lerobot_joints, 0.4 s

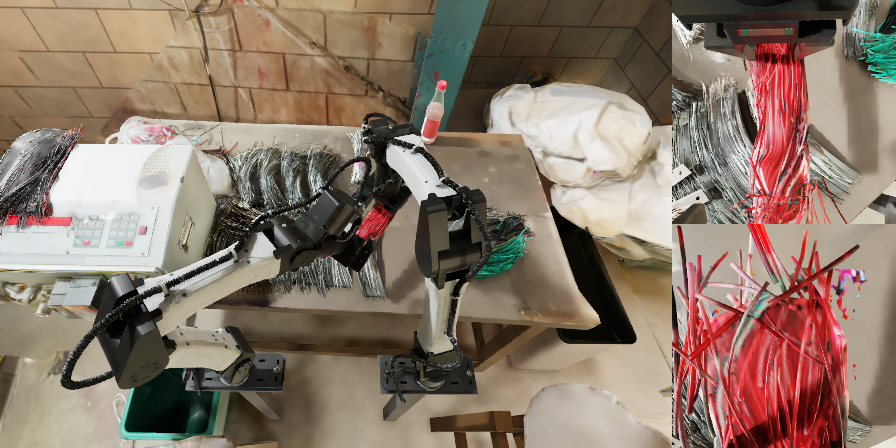R joints 15 109 96 -74 3 54, 359 -121 139, 6 -4 -100, -63 -78 0, 42. L joints -50 69 56 -34 -7 -8, 236 -39 204, 53 -44 -72, -64 -77 0, 94. Camera -187 -4 877, 56 0 -83, 1 -100 1
{"right_j1.pos": 15.2, "right_j2.pos": 109.1, "right_j3.pos": 95.9, "right_j4.pos": -74.1, "right_j5.pos": 3.2, "right_j6.pos": 54.2, "right_grip.pos": 44, "left_j1.pos": -50.2, "left_j2.pos": 69.2, "left_j3.pos": 56.3, "left_j4.pos": -34.0, "left_j5.pos": -7.2, "left_j6.pos": -7.7, "left_grip.pos": 100}

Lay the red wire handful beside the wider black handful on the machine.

{"right_j1.pos": 14.9, "right_j2.pos": 107.5, "right_j3.pos": 97.1, "right_j4.pos": -76.6, "right_j5.pos": 3.5, "right_j6.pos": 54.3, "right_grip.pos": 33, "left_j1.pos": -50.2, "left_j2.pos": 69.3, "left_j3.pos": 56.1, "left_j4.pos": -33.5, "left_j5.pos": -7.5, "left_j6.pos": -7.7, "left_grip.pos": 100}
